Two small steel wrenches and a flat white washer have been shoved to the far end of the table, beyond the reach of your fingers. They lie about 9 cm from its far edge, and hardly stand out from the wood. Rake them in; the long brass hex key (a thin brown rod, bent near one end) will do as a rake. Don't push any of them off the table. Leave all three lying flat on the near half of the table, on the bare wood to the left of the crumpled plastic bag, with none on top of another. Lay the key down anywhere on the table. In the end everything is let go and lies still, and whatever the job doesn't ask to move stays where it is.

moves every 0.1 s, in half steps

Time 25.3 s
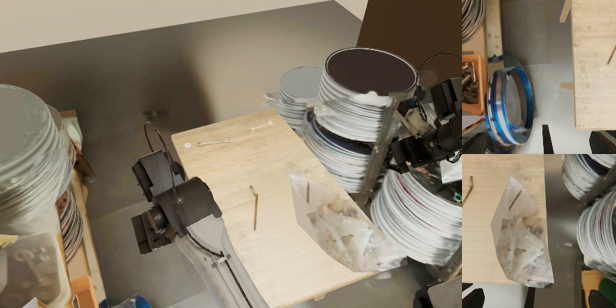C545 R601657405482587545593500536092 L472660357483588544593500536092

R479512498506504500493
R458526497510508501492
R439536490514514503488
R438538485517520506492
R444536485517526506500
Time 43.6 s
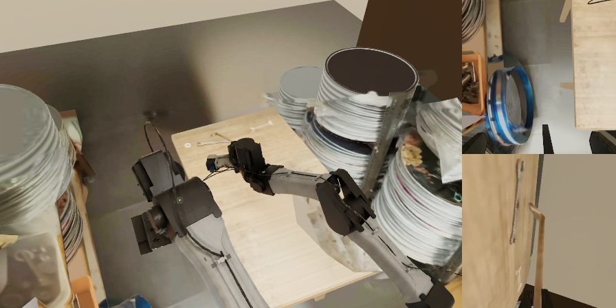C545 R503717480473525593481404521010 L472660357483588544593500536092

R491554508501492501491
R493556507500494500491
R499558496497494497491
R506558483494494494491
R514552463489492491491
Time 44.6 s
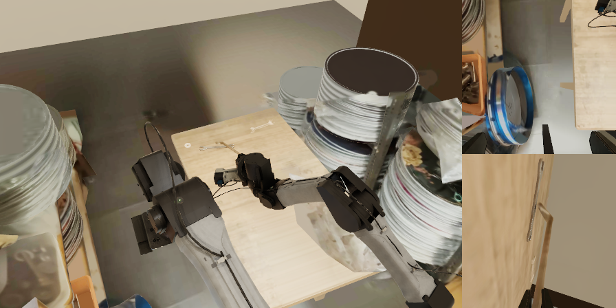C545 R509721470471526592480404520010 L472660357483588544593500536092

R515506415486488491491
R512506424487490493491
R511508419489490494491
R513512411490490496491
R516512411492492497491
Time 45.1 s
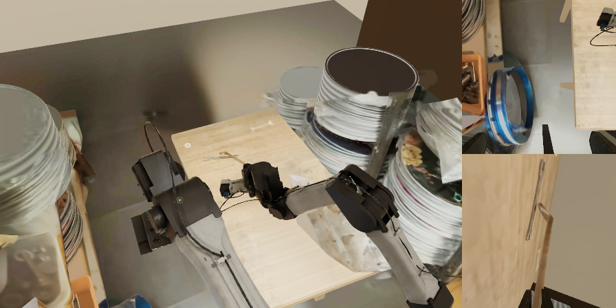C545 R514720457469529591477405523010 L472660357483588544593500536092

R518514407492492497491
R521514404492492497491
R522514408493492496491
R522514408493492496491
R525514405493494496491
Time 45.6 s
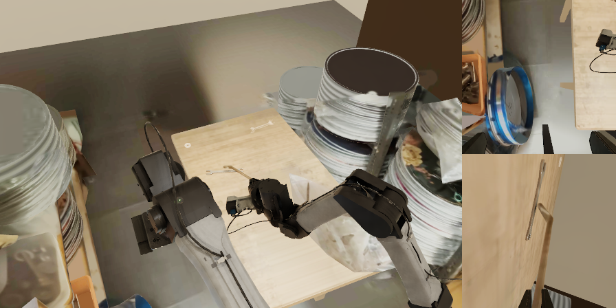C545 R518720441467529590477405522010 L472660357483588544593500536092

R523514410493494496491
R525516408493494496491
R528516405493494496491
R528514411493494496491
R528516408493494496491
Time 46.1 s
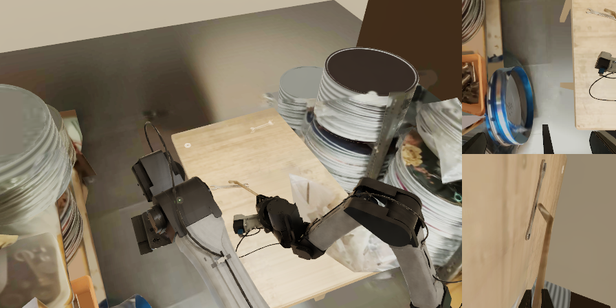C545 R522720427466530589476405522010 L472660357483588544593500536092

R529516407493494499491
R529516413492494497491
R529516410493494496491
R530516408493496496491
R530516411493496496491
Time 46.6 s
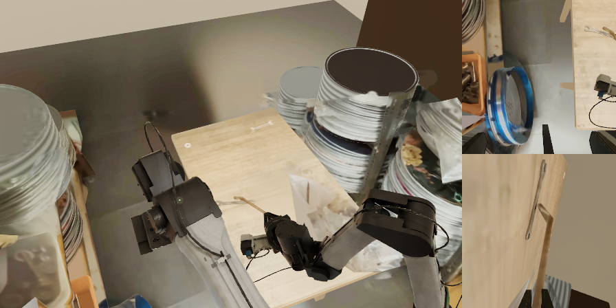C545 R527720409465530589476405522010 L472660357483588544593500536092

R530516411494496497491
R535516410494498497491
R532516415494498497491
R533516414494498497491
R536514414494498497491
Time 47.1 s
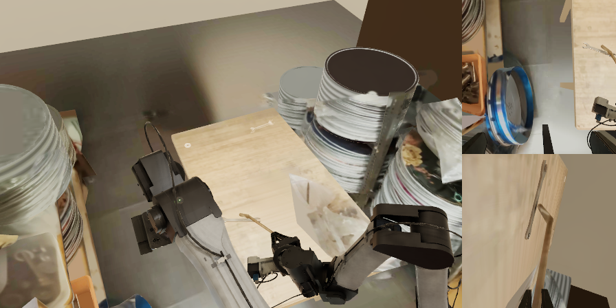C545 R530720394465529589476405522010 L472660357483588544593500536092

R535514418494498497491
R536514417493498499491
R537514415493498499491
R532514435493496501491
R526516446493496501491
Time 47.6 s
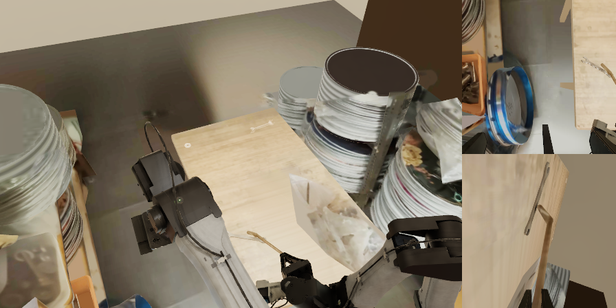C545 R536720378466529589475406522010 L472660357483588544593500536092

R524516454492496500491
R520506455492494500491
R514498463491494503491
R506472486491494503491
R499446504491494503491
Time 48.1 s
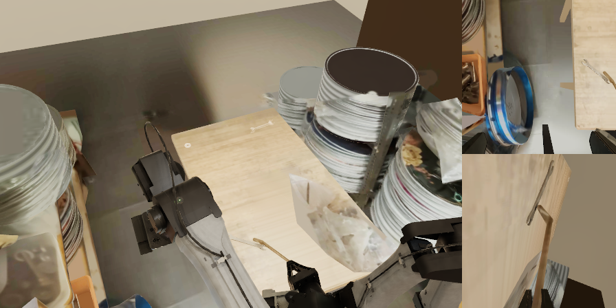C545 R539719372466532589471407522010 L472660357483588544593500536092

R494424537491496506491
R491408565494500511491
R491416579499502510491
R494436579
R494450576500496503491
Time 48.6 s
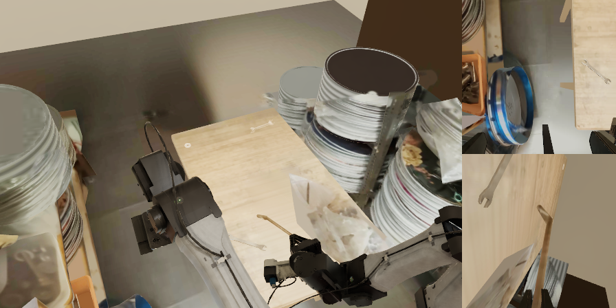C545 R541708387471533590474407526010 L472660357483588544593500536092

R491458554500494503491
R488454554500494506491
R488448562500496508491
R492440578501498510491
R488446556503496511491
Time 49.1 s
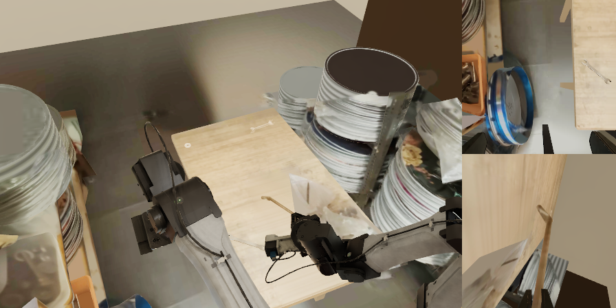C545 R543704401474535590473408528010 L472660357483588544593500536092

R487452558503496509491
R488458565503496509491
R491458582503498509491
R490468561501496507491
R487474561501494504491
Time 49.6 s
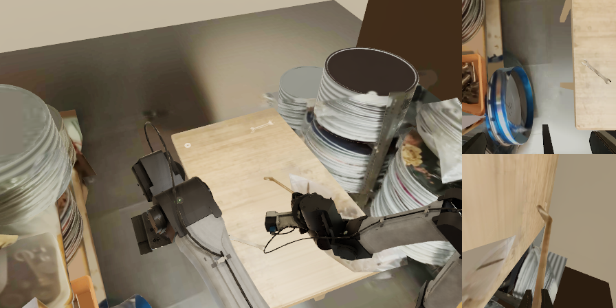C545 R545701414477535591475408529010 L472660357483588544593500536092

R487474569503496506491
R491472585503498506491
R490472564501496507491
R488472562503496509491
R488474571504496507491
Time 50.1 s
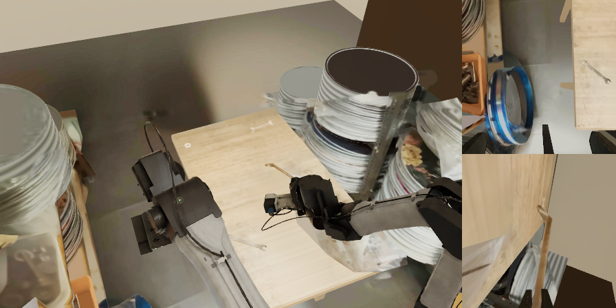C545 R546701427480535591476408530010 L472660357483588544593500536092

R491478585504498507491
R492476566503498506491
R490474566504496507491
R488472573504496507491
R492476586503498506491
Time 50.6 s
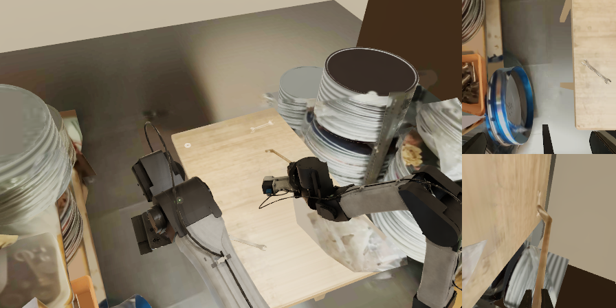C545 R547701444483535592478407531010 L472660357483588544593500536092

R494478565503498506491
R494476565504498504491
R492478572504498504491
R496478588504498504491
R498480566
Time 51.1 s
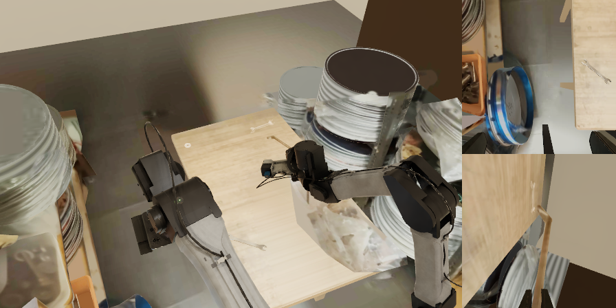C545 R548701458486534593479407531010 L472660357483588544593500536092

R498478566503498506491
R492476572503498506491
R494474588504500504491
R499476568504498504491
R499476568504498504491
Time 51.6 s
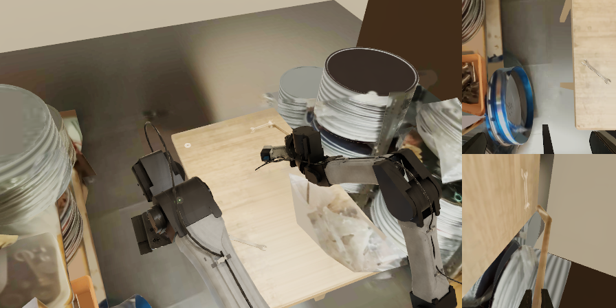C545 R549702473490534593480407532010 L472660357483588544593500536092

R497476574504498504491
R496474588506500506491
R499478568504500504491
R501478566
R498476575504498504491
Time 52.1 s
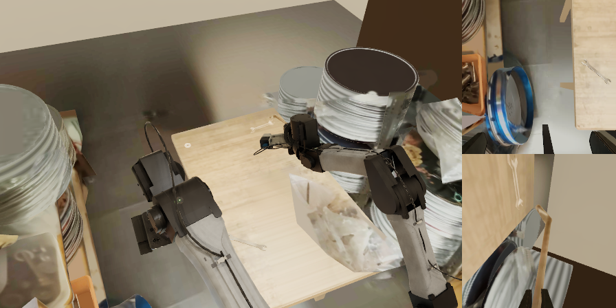C545 R550703486493535593481408533010 L472660357483588544593500536092

R498472586506500506491
R501474566506500506491
R497490551504498504491
R491500540504498504491
R487508535504496504491
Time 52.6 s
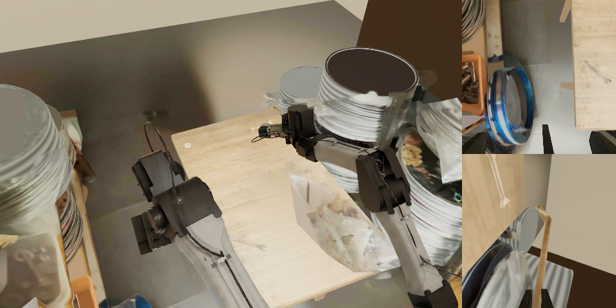C545 R550704500495534594482407532010 L472660357483588544593500536092

R488510528
R493506518
R493496513504496504491
R491490508504496504491
R491488508506496506491
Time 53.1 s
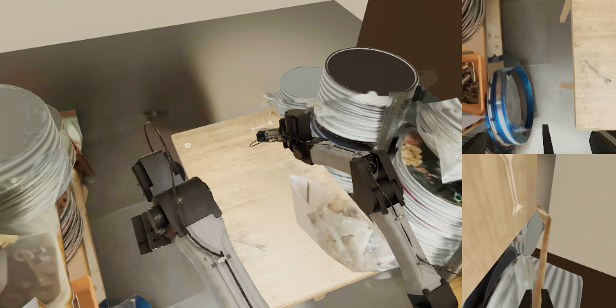C545 R549711502495535593482408534010 L472660357483588544593500536092

R490488507506496506491
R489490506506496506491
R487492504504496504491
R489492503504496504491
R490490504504496504491
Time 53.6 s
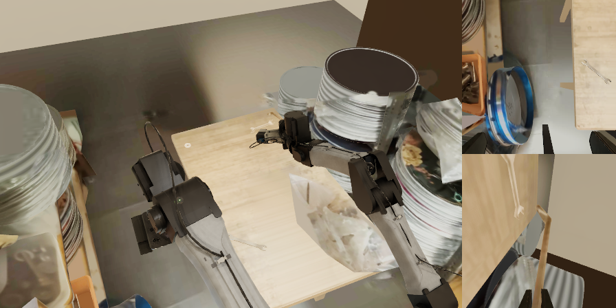C545 R549713502495534594482407533010 L472660357483588544593500536092

R491486503504496504491
R491486503
R491488503
R491488503
R490488501
R490488501
R491488503
R491488503
R491488503
R491488503
R490488501
R490488501
R491488503
R491488503
R491488503
R491488503
R491486503
R493488501
R493488501
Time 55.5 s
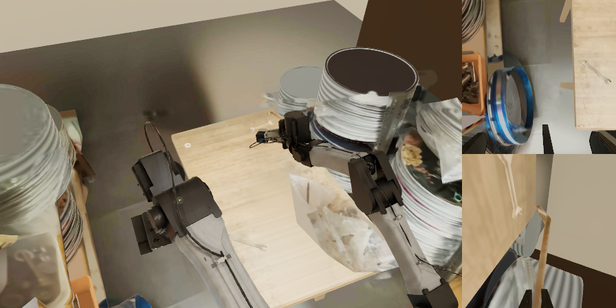C545 R549712502494533594483407532010 L472660357483588544593500536092

R493488501
R493490501
R496490501
R496490501
R491512503500498503491
R489534503497500503491
R489554503
R490562504
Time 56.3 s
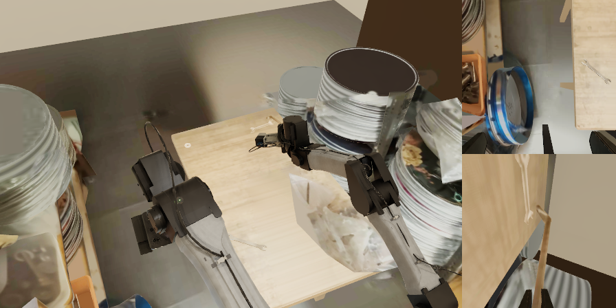C545 R548718503494534594482407533010 L472660357483588544593500536092

R489538489
R490534470494500503491
R491532445492498500491
R491526422489496500491
R491520405489496497491
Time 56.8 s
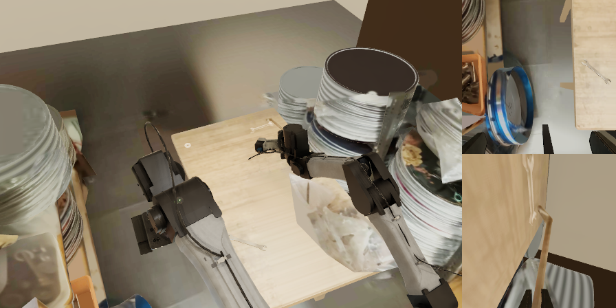C545 R548720497494530595486405529010 L472660357483588544593500536092

R491516397489494497491
R492514421489496497491
R492514421489496497491
R495514412492496497491
R496514417492496497491
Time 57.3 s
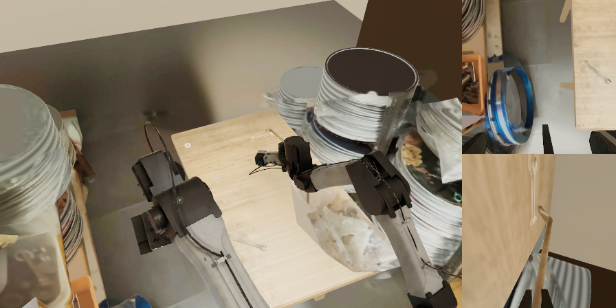C545 R547720483492531595485406530010 L472660357483588544593500536092

R494514411492494497491
R495516407492494497491
R496516408492496497491
R495516404492496497491
R497516400492496497491
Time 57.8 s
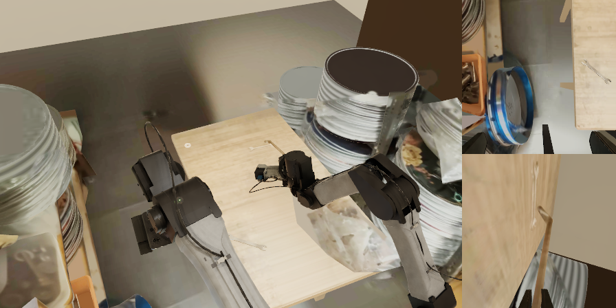C545 R546720467490531595484406529010 L472660357483588544593500536092

R498516404492496497491
R499516402492494497491
R501516401492494497491
R502516405492496497491
R501516404492496497491
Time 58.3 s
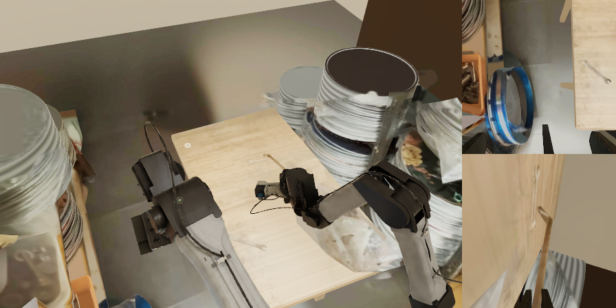C545 R544720451488532594484406529010 L472660357483588544593500536092

R501518401492496497491
R502516405492496497491
R504518404493496496491
R504518401493498496491
R506518407493498496491
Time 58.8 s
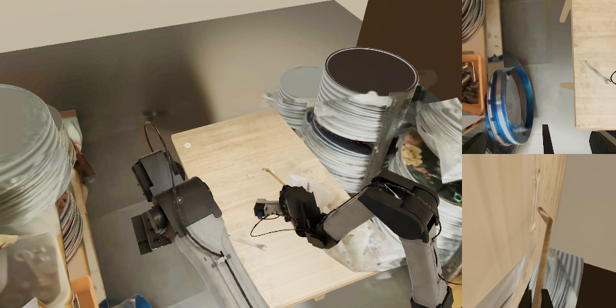C545 R542719434486532594483406529010 L472660357483588544593500536092

R505518405492498497491
R508518402492500497491
R508516408494500497491
R509518407494500497491
R511518405493500496491
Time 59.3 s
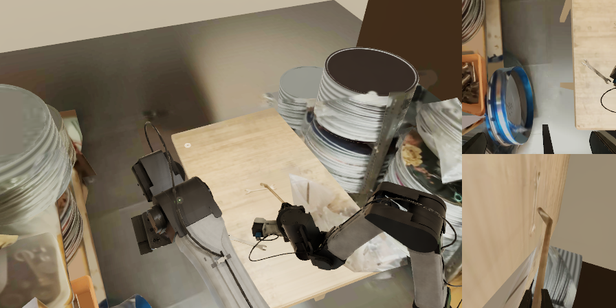C545 R540719419485532594483406529010 L472660357483588544593500536092

R512516410493500496491
R511514408493500499491
R512516407493500499491
R512516412
R512518415
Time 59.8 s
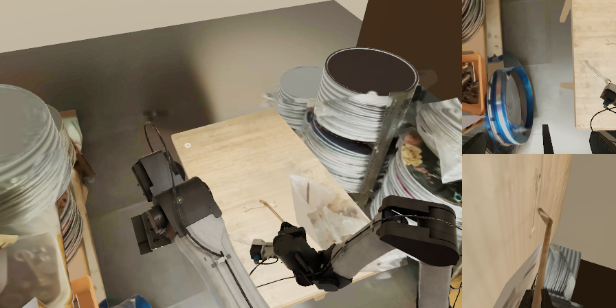C545 R539719402486532593482406530010 L472660357483588544593500536092

R513518414
R512518424
R509518435494498503491
R509504458493498504491
R506488472491496503491
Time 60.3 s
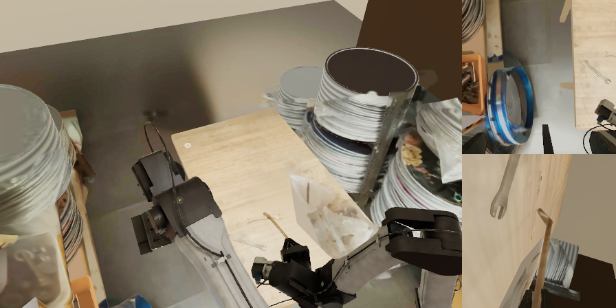C545 R540719389488531594481406528010 L472660357483588544593500536092

R500458494490496504491
R496432510491494506491
R491402517493496510491
R493376524497498511491
R493376521501500513491
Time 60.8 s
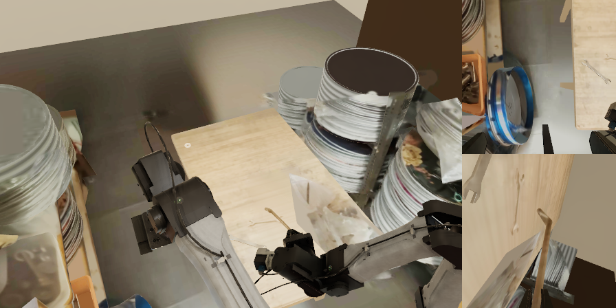C545 R540709390487537592477409534010 L472660357483588544593500536092

R496390516503500511491
R500430508503500506491
R501456504503500506491
R503470503
R504472504
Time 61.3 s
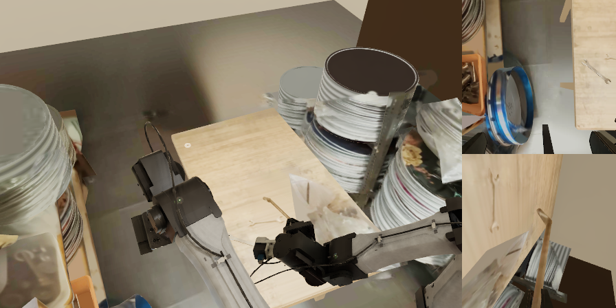C545 R539699391485536592478408533010 L472660357483588544593500536092

R504472504501500507491
R504472504501502507491
R504472504501502507491
R506472506501502507491
R504470504503502509491
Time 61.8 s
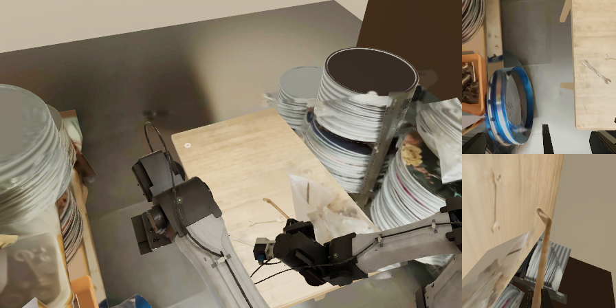C545 R539699391485537592477409533010 L472660357483588544593500536092

R504470504503502509491
R504470504503502509491
R504470504503502509491
R504470504503502509491
R504470504503502509491
R504474504503502506491
R503484503
R501492501
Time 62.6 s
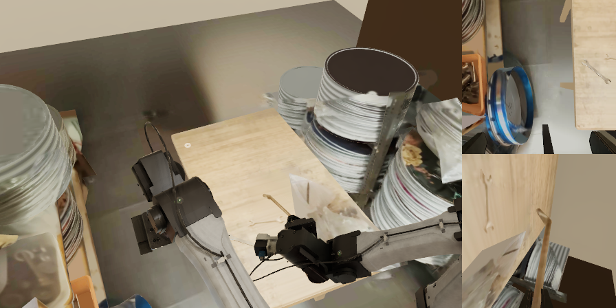C545 R539696391484536592481408533010 L472660357483588544593500536092

R503496503
R501496501
R501496501
R501496501
R501496501
R501496501
R501496501
R501496501
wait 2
R486500517503500494491
R469504534504500490491
R450512552504498482491
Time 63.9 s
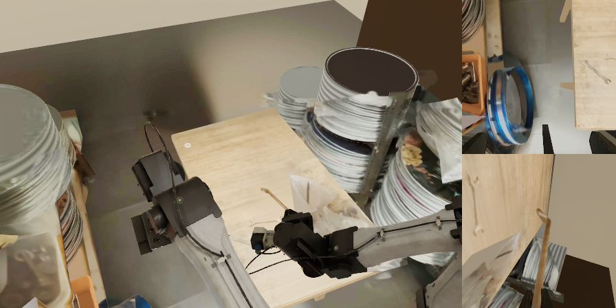C545 R536694395486534593482407531010 L472660357483588544593500536092

R443528556504496470491
R446532550503494469491
R442532549503492469491
R436530552503492469491
R433532557503492469491
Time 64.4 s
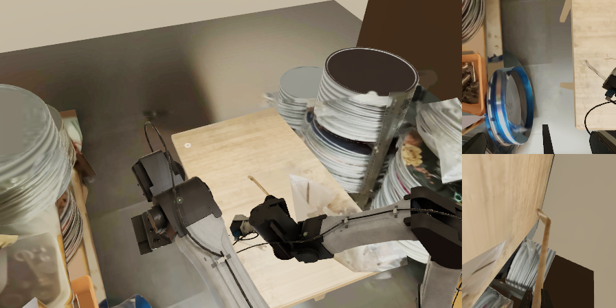C545 R527695406490531595470409527010 L472660357483588544593500536092

R433536557502492467491
R433536557502492467491
R432536556503490469491
R432538556503490469491
R433540557502490467491
